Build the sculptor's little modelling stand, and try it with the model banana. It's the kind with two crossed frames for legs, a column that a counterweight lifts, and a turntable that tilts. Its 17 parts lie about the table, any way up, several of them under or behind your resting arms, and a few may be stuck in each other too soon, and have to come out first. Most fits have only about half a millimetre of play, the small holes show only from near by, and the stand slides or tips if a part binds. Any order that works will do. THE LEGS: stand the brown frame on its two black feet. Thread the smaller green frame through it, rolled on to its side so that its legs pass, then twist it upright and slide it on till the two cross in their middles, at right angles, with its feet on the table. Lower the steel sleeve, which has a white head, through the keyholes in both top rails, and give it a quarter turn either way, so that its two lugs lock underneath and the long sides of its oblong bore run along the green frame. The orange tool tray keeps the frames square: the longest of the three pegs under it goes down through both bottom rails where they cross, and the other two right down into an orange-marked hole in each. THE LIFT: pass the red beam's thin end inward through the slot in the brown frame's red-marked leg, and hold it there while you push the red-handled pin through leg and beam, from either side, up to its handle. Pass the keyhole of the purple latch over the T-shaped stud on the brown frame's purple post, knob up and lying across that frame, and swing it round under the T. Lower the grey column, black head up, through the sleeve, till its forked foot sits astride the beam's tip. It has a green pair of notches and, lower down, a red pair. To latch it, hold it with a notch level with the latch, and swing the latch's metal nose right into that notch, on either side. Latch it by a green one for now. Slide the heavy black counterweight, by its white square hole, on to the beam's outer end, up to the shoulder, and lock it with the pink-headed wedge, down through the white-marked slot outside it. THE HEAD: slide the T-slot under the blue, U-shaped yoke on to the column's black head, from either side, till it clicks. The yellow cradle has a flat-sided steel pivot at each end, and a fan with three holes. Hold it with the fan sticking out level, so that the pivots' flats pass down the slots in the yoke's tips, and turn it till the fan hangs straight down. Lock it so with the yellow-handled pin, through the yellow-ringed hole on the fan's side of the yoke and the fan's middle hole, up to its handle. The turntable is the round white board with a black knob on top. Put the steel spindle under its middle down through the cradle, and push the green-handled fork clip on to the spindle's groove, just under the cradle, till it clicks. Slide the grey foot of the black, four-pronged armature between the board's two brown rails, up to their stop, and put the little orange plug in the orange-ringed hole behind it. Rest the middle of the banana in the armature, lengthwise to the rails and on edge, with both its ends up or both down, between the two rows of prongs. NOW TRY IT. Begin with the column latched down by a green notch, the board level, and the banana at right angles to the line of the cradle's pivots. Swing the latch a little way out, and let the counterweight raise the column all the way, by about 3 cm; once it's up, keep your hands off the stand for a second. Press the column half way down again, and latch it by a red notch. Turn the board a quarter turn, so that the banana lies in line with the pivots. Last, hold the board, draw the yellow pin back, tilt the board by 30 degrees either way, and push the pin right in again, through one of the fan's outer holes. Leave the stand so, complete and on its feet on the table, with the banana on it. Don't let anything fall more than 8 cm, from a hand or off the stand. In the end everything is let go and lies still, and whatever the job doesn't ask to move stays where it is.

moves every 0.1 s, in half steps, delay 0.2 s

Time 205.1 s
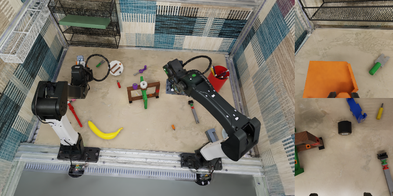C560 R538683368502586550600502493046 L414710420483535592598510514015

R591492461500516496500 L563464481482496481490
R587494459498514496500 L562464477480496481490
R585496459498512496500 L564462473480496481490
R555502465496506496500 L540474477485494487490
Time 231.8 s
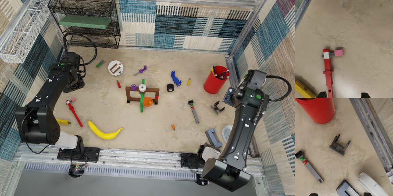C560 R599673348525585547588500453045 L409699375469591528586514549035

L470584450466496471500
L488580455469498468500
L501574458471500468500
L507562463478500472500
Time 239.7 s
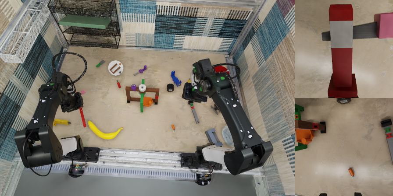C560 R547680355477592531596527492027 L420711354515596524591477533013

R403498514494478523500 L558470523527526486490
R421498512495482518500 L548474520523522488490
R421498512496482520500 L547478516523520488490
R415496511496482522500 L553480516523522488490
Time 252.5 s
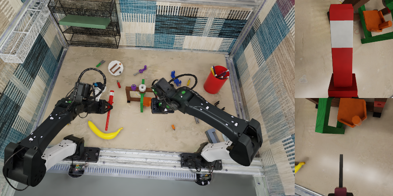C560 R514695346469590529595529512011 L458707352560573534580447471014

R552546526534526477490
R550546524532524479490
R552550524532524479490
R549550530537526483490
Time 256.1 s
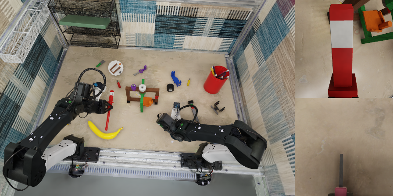C560 R540729348507575566599500490011 L458707352560573534580447471014

R494514502
R494512502
R496506502
R496502502
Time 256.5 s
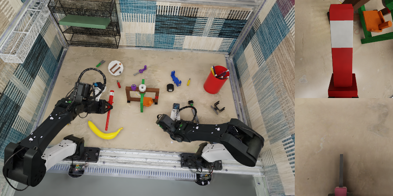C560 R540732348507575566599500490011 L458707352560573534580447471014

hold
hold
hold
R498500500498500500521
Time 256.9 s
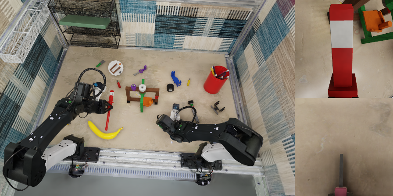C560 R539732348506575566599501490011 L458707352560573534580447471014

R500500498498500500521
R500500498498500500517
hold
hold
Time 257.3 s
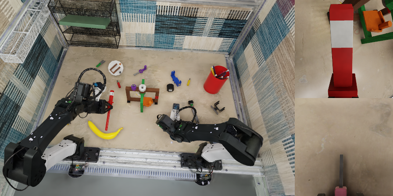C560 R539732348506574566599501490031 L458707352560573534580447471014

hold
R499488488
R496476478
R493456466
R493442458
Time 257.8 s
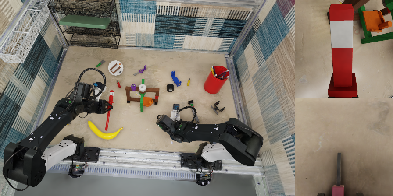C560 R540733347507575566599500490031 L458707352560573534580447471014

R502454472504504500500
R513476485504508496500
R520492496502508494500
R512494499504506496500
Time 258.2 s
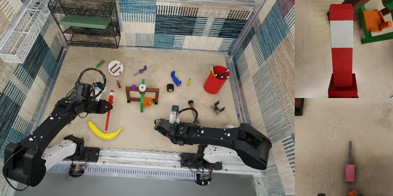C560 R537725341502575566600503493031 L458707352560573534580447471014

R504492502
R502490504
R500492504
R498492504
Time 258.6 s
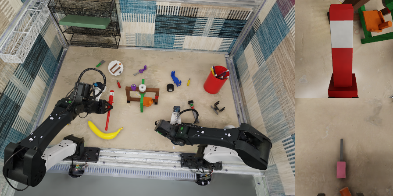C560 R539726341506575565599501490031 L458707352560573534580447471014

R496494502
R496496502
hold
hold
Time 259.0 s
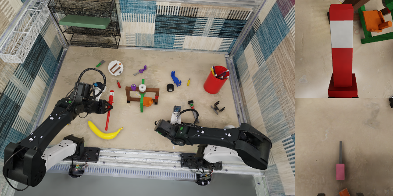C560 R539725341507574567599501489031 L458707352560573534580447471014

hold
R476482506494500506500 L512498495498508494490
R455462514491500511500 L525498490497514486490
R439452517487502515500 L537498487494520480490
R437458513483500517500 L543500485494524478490
R442468507477500516500 L545500482492524477490
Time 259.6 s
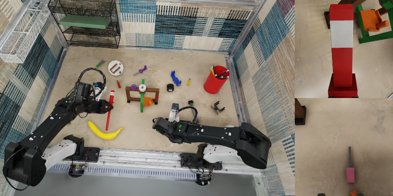C560 R534719343504574567599505489031 L460707352563571532578445470014

R444472504475500516500 L545496480494526476490
R438470505473498518500 L547494480494526474490
R436470505474498520500 L547494480494526474490
R436470505474496520500 L546496478494526474490
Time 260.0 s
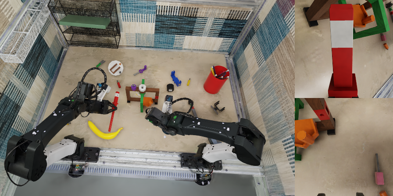C560 R523710347496577563598514489031 L465707351572566524569437465014

R432470507474496522500 L546494478494526474490
R431470510472496522500 L544492478494526472490
R431472510472496522500 L545490480494526472490
R431472512472494524500 L545492480494526472490
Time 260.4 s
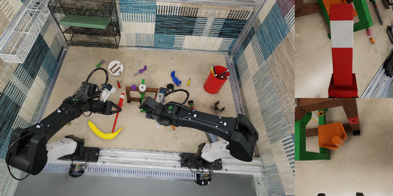C560 R512702350487581557596524488031 L471707348580558514558429460014

R431474512472492524500 L544490478494526472490
R435478511474492524500 L540490479494524474490
R448488506478494520500 L531490483494520478490
R458494503479494518500 L519490488495514484490
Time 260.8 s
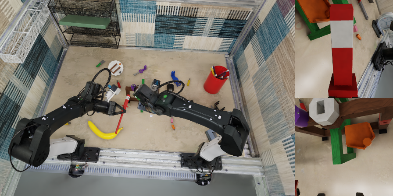C560 R501694354476584549593535486031 L477707347587549503546423456014

R464496505481494516500 L511492489495508488490
R465496509483494515500 L507494489495506492490
R467496509485494513500 L505496490496506494490
R470498504485494511500 L503498490494506496490
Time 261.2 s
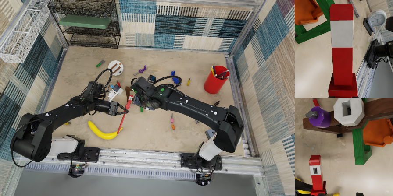C560 R494691356469585543590541485031 L480706346590544499539420454014

R474500504487494511500 L503498490494504496490
R476502504487496509500 L503500492494504496490
R478502506489496509500 L502500494
R476500506489496509500 L502502496
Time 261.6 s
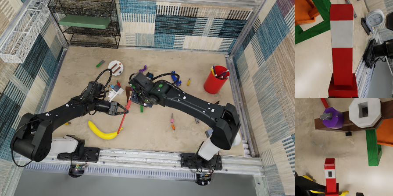C560 R491690358465585540588544485031 L480706345590543498537419454014

R482502503491496509500
R486504501491496507500
R490506501493496507500
R490506501492498505500
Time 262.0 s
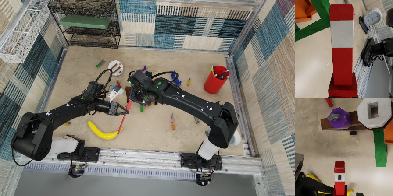C560 R489689359462585538587546484031 L481706345591542496535418455014

R492506503494498504500
R492506503494498504500
R494506500494498504500
R494504500
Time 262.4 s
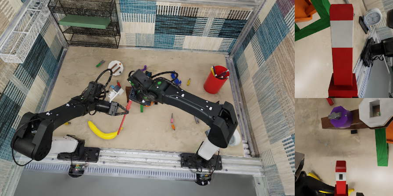C560 R488689359462585536587546484031 L481706345591542496535418455014

R494500500
R494500502
R496498502
hold
